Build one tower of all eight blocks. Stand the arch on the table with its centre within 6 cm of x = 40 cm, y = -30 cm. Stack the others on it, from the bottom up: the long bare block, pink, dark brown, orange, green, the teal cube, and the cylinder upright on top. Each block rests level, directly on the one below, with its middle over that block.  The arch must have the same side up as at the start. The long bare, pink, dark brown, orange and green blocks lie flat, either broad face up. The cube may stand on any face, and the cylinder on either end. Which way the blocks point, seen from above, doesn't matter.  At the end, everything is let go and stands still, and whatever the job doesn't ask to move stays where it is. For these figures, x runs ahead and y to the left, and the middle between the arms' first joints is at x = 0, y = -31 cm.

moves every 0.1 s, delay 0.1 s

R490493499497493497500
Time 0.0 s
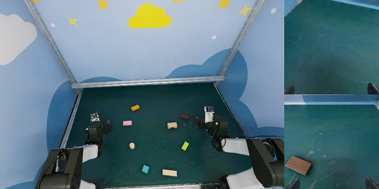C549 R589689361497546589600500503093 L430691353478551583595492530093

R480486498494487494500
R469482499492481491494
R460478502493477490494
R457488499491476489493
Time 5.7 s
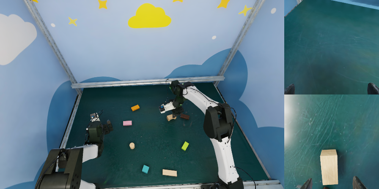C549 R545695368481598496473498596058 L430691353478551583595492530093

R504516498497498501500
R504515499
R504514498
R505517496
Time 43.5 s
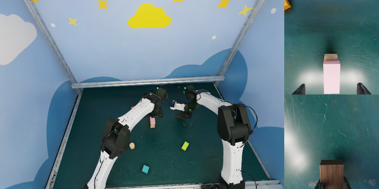C549 R560702366478597506541504591028 L512686363501596527600498505065

R465471501505521501490 L474498520500514502500
R463472501506523502490 L476502522501517501500
R461472502506525502490 L479504524502520500500
R468473504506521502490 L485505520502518499500
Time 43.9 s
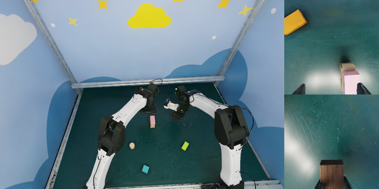C549 R549698363481598509556503583028 L503685370503596527600499496065

R465471504507523503490 L482508522502520499500
R462468506508525503490 L481510523502522500500
R458465508509528504490 L480511525503525500496
R453463507509529504490 L479510527503526499500
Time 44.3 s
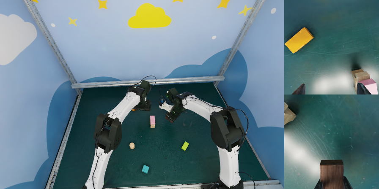C549 R537697360485598513573502569028 L495688377508596527597498478064

R457466506508530504490 L482506527504527498500
R463471505506532504490 L485502527505527497500
R468478504505532503490 L489501525507528497500
R470485502503532502490 L491501522507528497500
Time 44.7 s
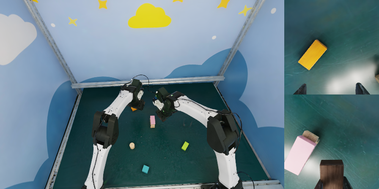C549 R525690359486597521586501552028 L488692383513596525592498460062

R473490501502532502490 L493503519507528497500
R475490501503531502490 L495504518506527496500
R483490503503524501490 L498501513505521497500
R486490504504522501490 L500500511505520496500
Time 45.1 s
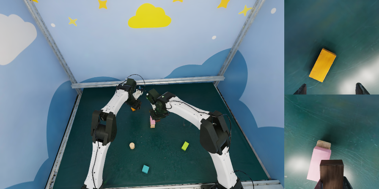C549 R517689358492597523596501528028 L485696388521595524580498441062

R487492504504520501490 L500500507505520497500
R487493504504517501490 L500499506504518497500
R487495504504513502490 L499500506504518497495
R489496504504511502490 L499500506504518496495
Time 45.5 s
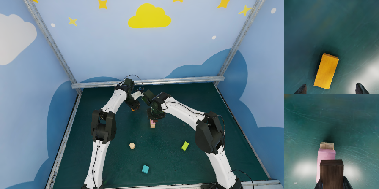C549 R513689358497597524599500510028 L484698390526594523569499427060

R490497505505509502490 L499500504503518497500
R491497506505507501490 L500500502503519497500
R491498506505504501490 L500500502503520497500
R491497507505503502490 L500499499502517497500
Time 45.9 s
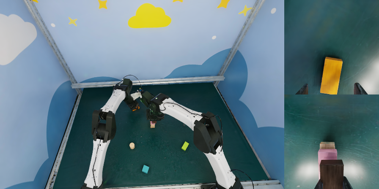C549 R513691357499597523600500504028 L483700391530593521557500418058

R492496508506502502490 L500498499502513497500
R492495508506502502490 L500496498501509497500
R492495507506502502490 L501494499501506497500
R493495506505502501490 L501494499500504497500
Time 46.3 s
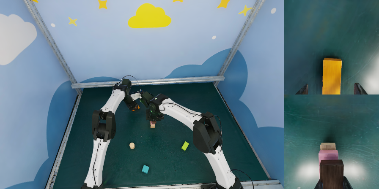C549 R513691357499597524600500504028 L483701391533593519549501413058

R493495506505501501490 L501495500500503497500
R493495506505501501490 L500496500500502497500
R494495506504501501490 L500498499
R495496505503501501490
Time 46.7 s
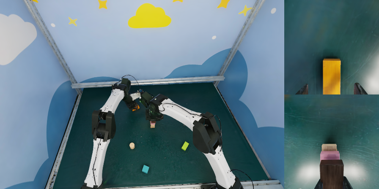C549 R512691358499597526600500503028 L483700391535592519547500412058

R497496504
R498496504
R498497503
R498498502
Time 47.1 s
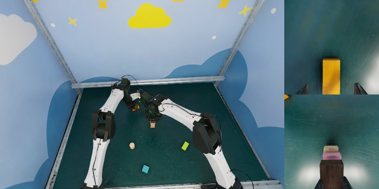C549 R511690359498596528600501502028 L483700391536591519547499412058

hold
hold
hold
hold
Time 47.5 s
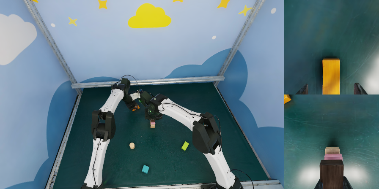C549 R511690359498596528600501502028 L483700391536591519547499412058

hold
L501506500
L502510500501500500500
L503511501
R501502499 L503508503
R501504499 L504501508505500500500
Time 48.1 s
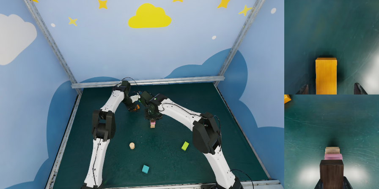C549 R511690359498596528600501502028 L483705389535592515547497412058

R501506498 L504500508505500500500
R501507498499500499490 L503499507504500500500
R502509498 L503500506503500500500
R502511497498500498490 L503502505503500500500
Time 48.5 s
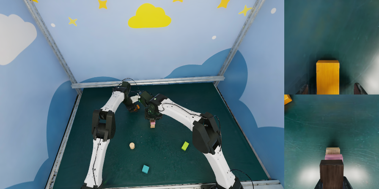C549 R511690359498596528600501502028 L483706390536592517547498412058

R502510497 L503502505
R502509497 L503503504
R502506497 L503501504
R502504498 L502501503
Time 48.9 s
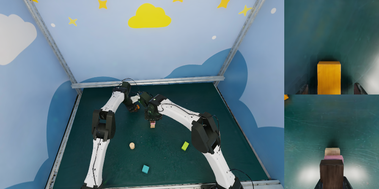C549 R511692359499596527600501502028 L483707390536592518547499412058

R502505498 L502501503
R502504498 L502500503
R502504498 L502499503
R502504498 L502500502
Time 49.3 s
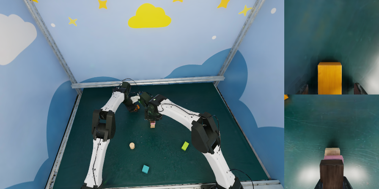C549 R511692359499596527600500502028 L483707391536591518547499412058

R501503498 L502500501
hold
hold
hold
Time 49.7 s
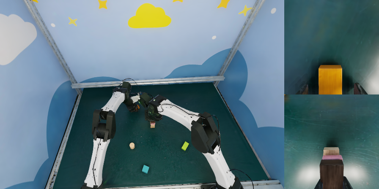C549 R511693359500596527600500502028 L484707391536591519546500411058

hold
hold
hold
hold
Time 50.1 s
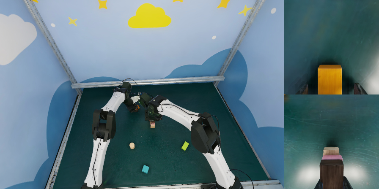C549 R511693359500596527600500502028 L484707391536591519547500411058

hold
R500500500499500500539 L499499501500500500460
R500500500499500500539 L499498501500500500460
R500500500499500500532 L500498501500500500462
L500499500500500500473
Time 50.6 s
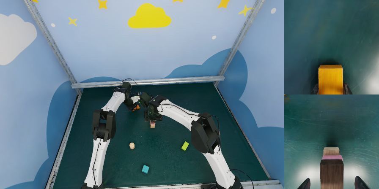C549 R511693359500596527600500502065 L484707391536592519547500411027

L499498501500500500474
L500498501500500500474
hold
R500480497 L502484498
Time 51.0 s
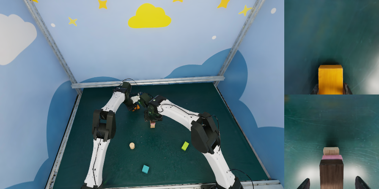C549 R511694358500596526600499502065 L484707391536592519547500411027

R500461495501500501500 L504471495
R511458487502503501500 L510465488500494499490
R524464477502506500500 L516461483501489499490
R533469471501508500500 L521459479502485499490
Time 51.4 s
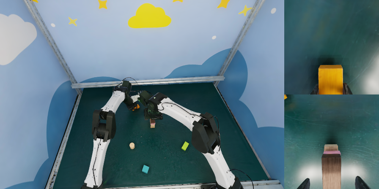C549 R512688357501597526600499501065 L484704389535592517549498413027

R536472471504509501500 L523457483504482498490
R536479475506510502500 L522460487505480497490
R535486477506510501500 L518466489505479498490
R532491480507510502496 L517470488505478498490
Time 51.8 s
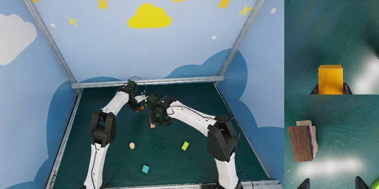C549 R525685344505597523600496493065 L492694380531593522563497422027

R532494482508511502500 L518471487505477498490
R529494485508510502500 L516473489505479498490
R530496487508511503500 L517472489505477497490
R531498487508512503500 L517474487505475497490
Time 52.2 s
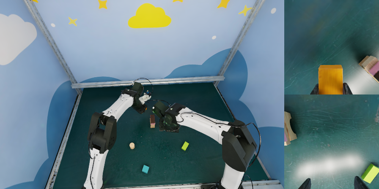C549 R534686337508597523599496486062 L498690375526593527574498433027

R527499489507511502500 L512478490505479498490
R526500489508512501500 L514479488505477498490
R527503488508512502500 L515480488505474497490
R531508484507514501500 L515482484505471498490
